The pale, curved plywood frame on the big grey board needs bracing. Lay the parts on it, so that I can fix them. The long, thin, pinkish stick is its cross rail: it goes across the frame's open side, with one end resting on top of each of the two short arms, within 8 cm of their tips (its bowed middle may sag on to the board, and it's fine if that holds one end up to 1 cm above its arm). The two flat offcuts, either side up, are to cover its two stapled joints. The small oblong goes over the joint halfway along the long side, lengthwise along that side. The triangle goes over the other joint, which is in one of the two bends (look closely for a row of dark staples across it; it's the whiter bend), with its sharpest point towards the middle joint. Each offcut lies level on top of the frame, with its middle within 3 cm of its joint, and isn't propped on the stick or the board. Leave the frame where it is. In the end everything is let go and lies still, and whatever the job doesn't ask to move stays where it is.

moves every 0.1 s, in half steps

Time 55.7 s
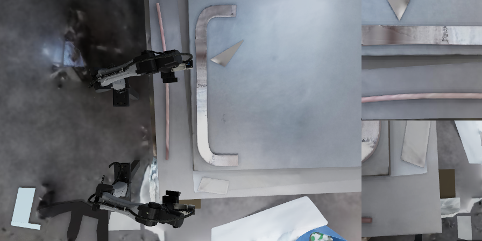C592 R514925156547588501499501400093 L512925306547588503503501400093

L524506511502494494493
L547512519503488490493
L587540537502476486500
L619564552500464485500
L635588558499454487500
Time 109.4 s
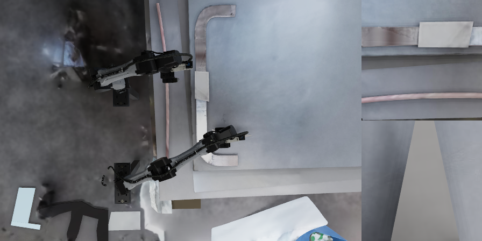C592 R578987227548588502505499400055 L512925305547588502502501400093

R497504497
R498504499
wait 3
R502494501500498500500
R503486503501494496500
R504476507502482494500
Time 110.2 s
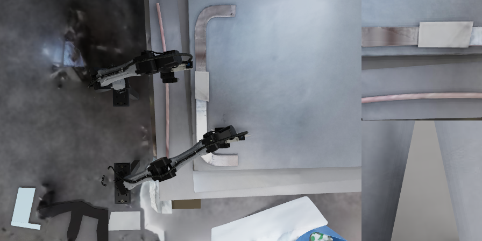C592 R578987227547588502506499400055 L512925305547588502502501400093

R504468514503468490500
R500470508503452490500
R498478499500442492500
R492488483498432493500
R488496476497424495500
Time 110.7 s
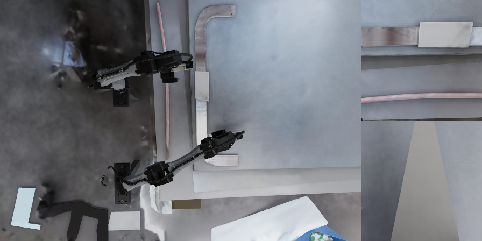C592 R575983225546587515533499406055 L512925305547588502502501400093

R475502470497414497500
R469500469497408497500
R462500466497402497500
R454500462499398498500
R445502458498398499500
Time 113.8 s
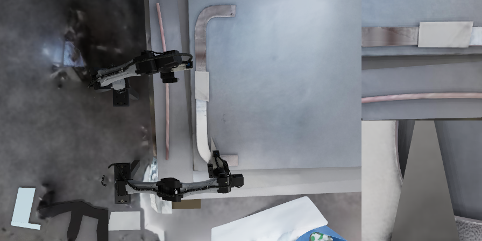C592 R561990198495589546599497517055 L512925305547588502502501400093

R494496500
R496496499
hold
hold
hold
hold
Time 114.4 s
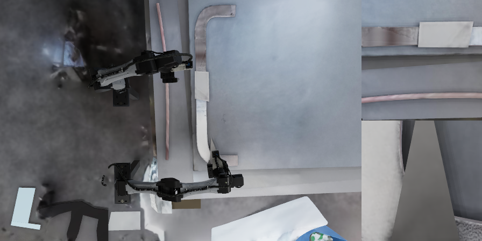C592 R561990198494588546599498517055 L512925305547588502502501400093

R500496500500500500539 L499514504498484501495
R500492500500500500539 L498526508495468503495
R496484499500500500522 L489556501490440507491
R492476498499500502500 L483574495485420510491
R495450496500510500500 L481580486480412511491
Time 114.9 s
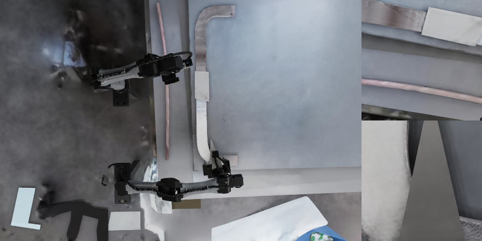C592 R559990198491588546599501517092 L509935304539592508527497404081

R497426495501520498500 L484578489476408510491
R495390488499538496500 L488574490475408510491
R487360480500554494500 L489574489473408507491
R467344462500570494500 L493574488471408507491
R459346447500582494500 L494578486469408506491
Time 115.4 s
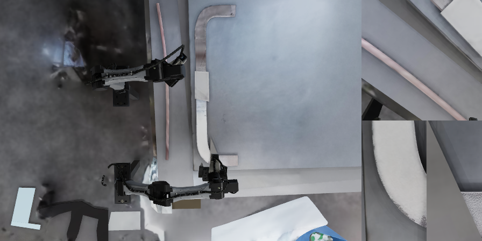C592 R553972194501588547600503492092 L506950302526596510573487433064

R454364435499590496500 L496580486468408504491
R455380429497596497500 L497580482467410499491
R454400427496598499500 L497584481466414497491
R454410427494598500500 L495584482467416493491
R452414426494598498500 L488580482473428493491
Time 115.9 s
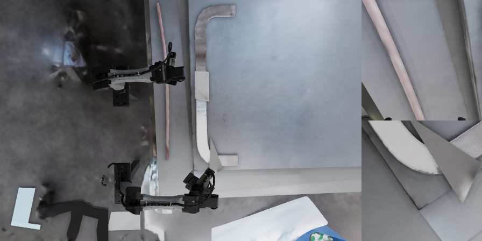C592 R539950181523589539580506440092 L504967299519598504596482480048

R450416426494600498500 L483572485477440494491
R445420422494600498500 L480552490485458496491
R440422419494600498500 L479540492490472499493
R431426419494596498500 L485522494494482500500
R425428417494592498500 L488512497496490501500
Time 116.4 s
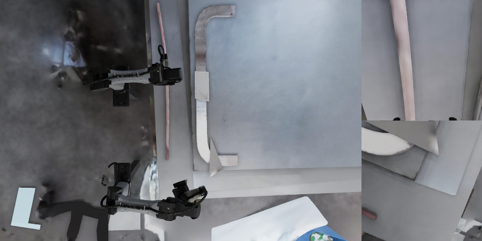C592 R525935168539590520536505407092 L501976298520598501598480503037

R430434422495578495500 L490506497498494501500
R439440429494566492500 L488506497
R460448443493548488500 L487508496
R477454454492534485500 L484508498
R495462467492522485500 L487506496
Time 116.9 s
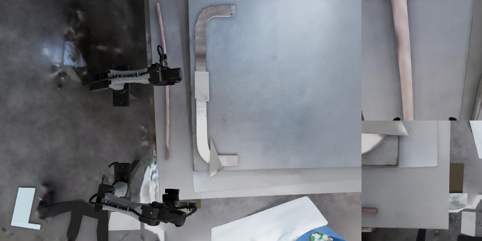C592 R513929159542591507505505400092 L501977298521598501598479505037

R504468476491514487500 L490502497
R511470482491510487500 L494502498
R513470485491508487500 L496502499
R513470485492508485500 L496502499
R514472485492508485500
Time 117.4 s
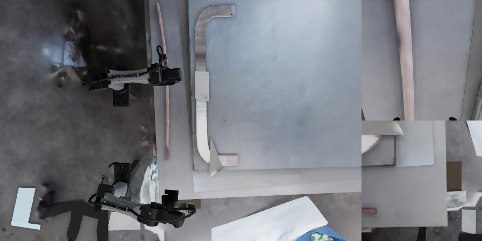C592 R513928157542590505502505400092 L501977298521598501598479506037

R514474487491506487500
R513478489493504488500
R510484494496502491500
R505492497
hold
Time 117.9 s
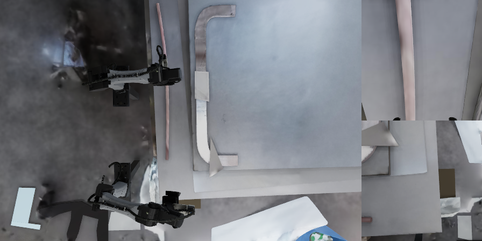C592 R514925156547588501499501400092 L500977298520598500598480506037

hold
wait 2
L506510500
L510518501501500496500
L513546499501500498500
L515568500500500500500
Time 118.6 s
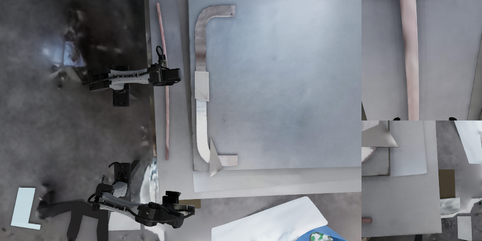C592 R514925156548588501499501400092 L499981297519598500598481506037

L515582500499500504500
L515584500500500506500
L515570500
L515556500500500500500
L515540500
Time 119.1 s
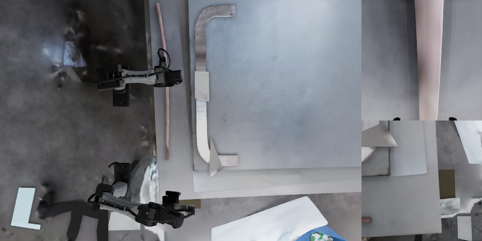C592 R514925156548588501499501400092 L498996297512599500599488506037

L515530500501500498500
L508522500
L506518500
L504512499
L504510499
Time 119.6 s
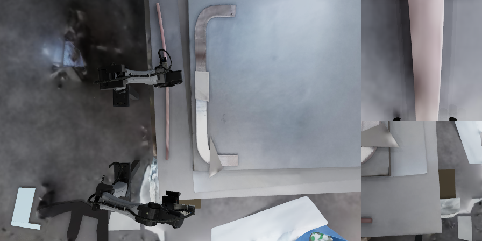C592 R514925156548588501499501400092 L499999297513599500599487506037

L504508499
L504508499
L502508499
L504508499
L504508499
L504508499
L504508499499500502464
L504508499499500502464
L502508499499500502484
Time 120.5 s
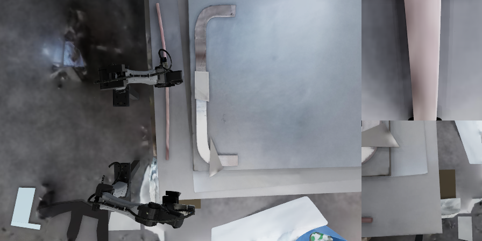C592 R514925156548588501499502400092 L499999297513599500599487506015

L502506499500500500486
L502506499500500500486
L502506499500500500486
L490494497500500506490
L478482498499500512490
L474446497498500514490
L472410496498500514490
L494386498499500502490
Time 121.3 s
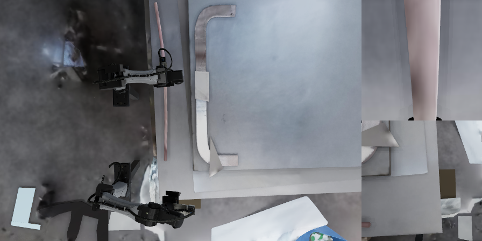C592 R514925156548588501499502400092 L498992297508600499600492506015

L506380502502500494490
L504408501502500494490
L502434501501500496490
L496460501
L496472499
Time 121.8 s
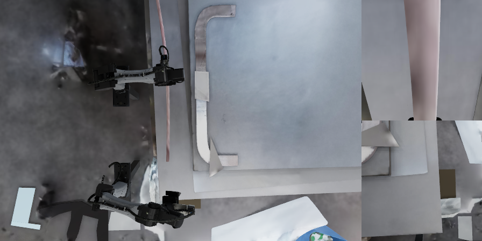C592 R514925156548588501499502400092 L500980297511599499599489506015

L498478499
L502478501
L504478501
L504478501
L504480501
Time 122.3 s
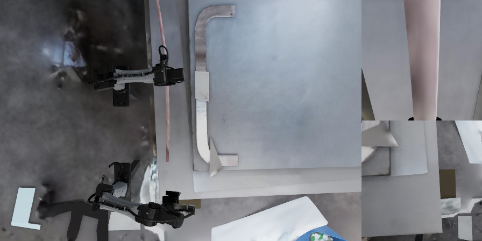C592 R514925156548588501499502400092 L500978297512599499599489506015

L502486501
L500494500
hold
hold
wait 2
L518500501
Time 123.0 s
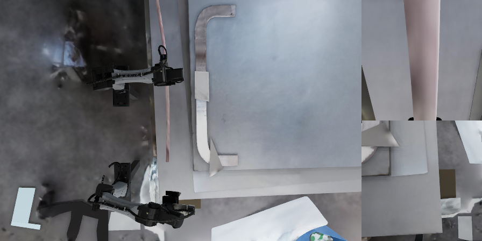C592 R514925156548588501499502400092 L500977297513599499599487506015

L533500501501498496490
L554500499502500494490
L569504498502500492490
L585504499501500490490
L596504500501500488490
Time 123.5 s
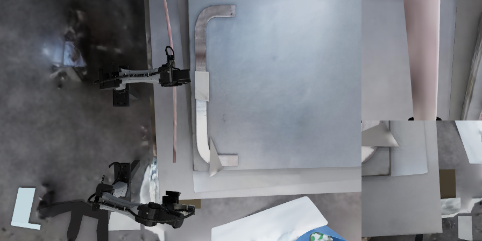C592 R514925156548588501499502400092 L510976296516599499599484505015

L606504498502500486490
L611504496502500486490
L618506495502500484490
L621508496502500484490
L626508496502500486490
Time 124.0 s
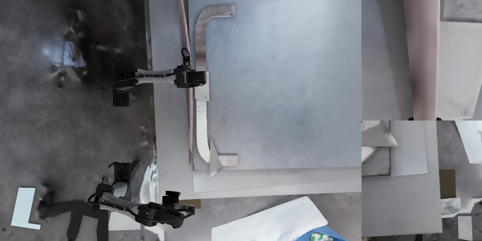C592 R514925156548588501499502400092 L531976295523597500597477504016

L628510496502502486490
L626510496504502487490
L621512496503502488490
L616512495503500490490
L611514496502500492490
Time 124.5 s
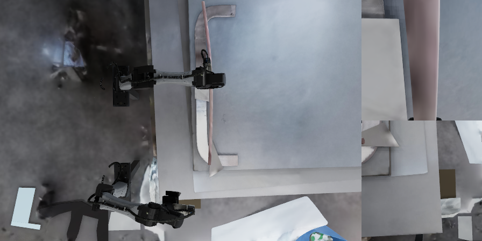C592 R514925156548588501499502400092 L557975293532595500595468503016

L599518496501500496490
L590522498502500499490
L579528499
L571532499501500502490
L563538499502500501490
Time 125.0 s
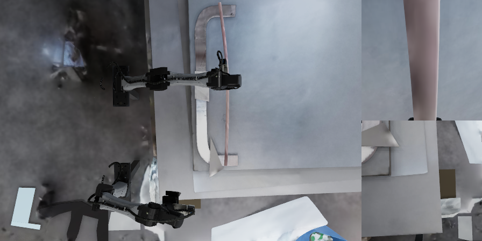C592 R514925156548588501499502400092 L576976292536593500593464502016

L556542499502500501490
L542546499502500499490
L533546501
L518550503
L516550502
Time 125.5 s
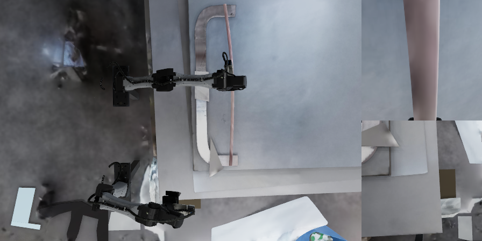C592 R514925156548588501499502400092 L582980292537593500593463502016

L513552504
L508556502
L503558503
L505550504500500500490
L508536502
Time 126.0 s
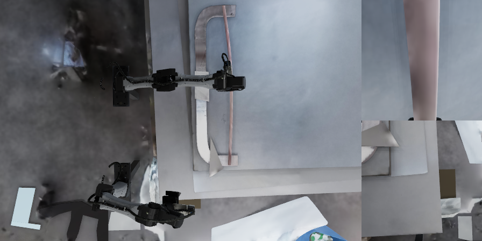C592 R514925156548588501499502400092 L581987292535593500593465502016

L508528502
L505528504
L503522503
L505516504
L505514504
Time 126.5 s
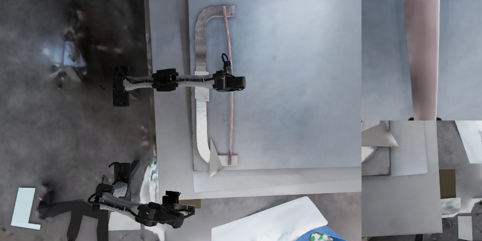C592 R514925156548588501499502400092 L582989292536593500593464502016

L503514503
L503512503
L503508503
L502504501
L500504500
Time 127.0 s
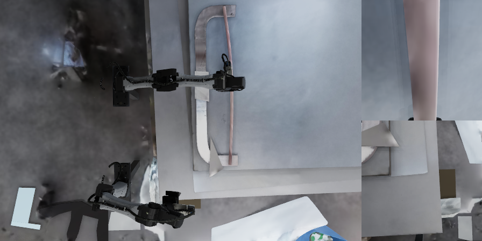C592 R514925156548588501499502400092 L582990292537593500593463502016

L500504500
L498504501
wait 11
L498500499501500502540
L498498499501500502540
L489488501500500506540
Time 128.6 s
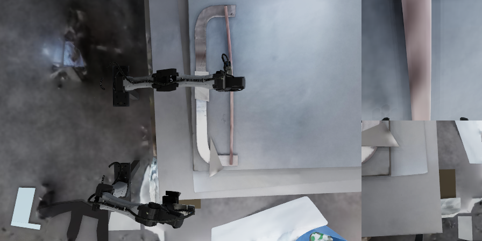C592 R514925156548588501499502400092 L582990292537593500593463502056

L481478503501500511540
L479432502500500508535
L481388501501500502517
L463368500
L440364500501500498500
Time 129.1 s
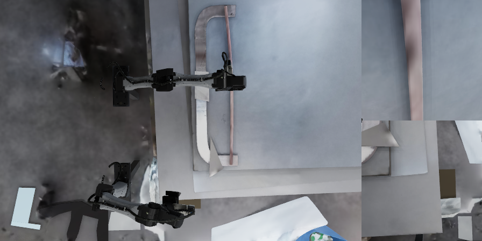C592 R514925156548588501499502400092 L579979292534594500594466502093

L425374502
L425380502
L448406500
L460440501501500498500
L475468501
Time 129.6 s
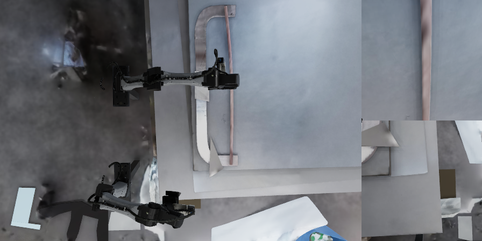C592 R514925156548588501499502400092 L569963292535594500594465502093

L483478501
L491474502
L493470502
L494470500
L494470500
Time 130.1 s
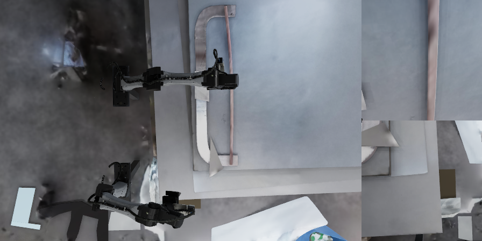C592 R514925156548588501499502400092 L568963292533594500594467502093

L496470501
L498472501500500494500
L502480501
L504488499
L504498499
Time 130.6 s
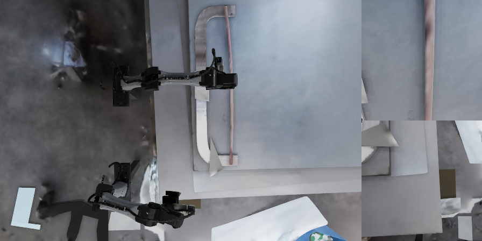C592 R514925156548588501499502400092 L567959292536593500593464502093

L504504499
L504504501
L504504499
L504504499
L504504499
L502504501
L502504501
L502504499
L501504498
L500504500
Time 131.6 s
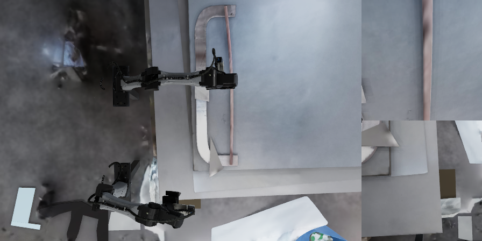C592 R514925156548588501499502400092 L568959292536593500593464502093

L500504500
L500504500
L500504500
L500504500
L500504500
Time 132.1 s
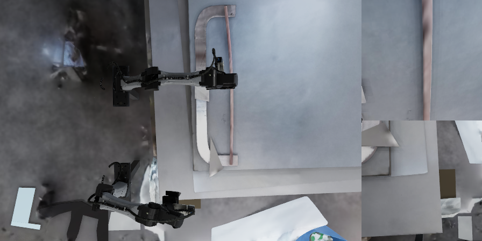C592 R514925156548588501499502400092 L568959292536593500593464502093

L501504498
L500504500
L500504500
L500504500
L500504500
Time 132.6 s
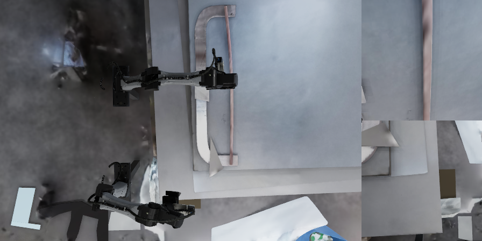C592 R514925156548588501499502400092 L568959292536593500593464502093

L500504500
L500504500
L500504500
L501504498
done
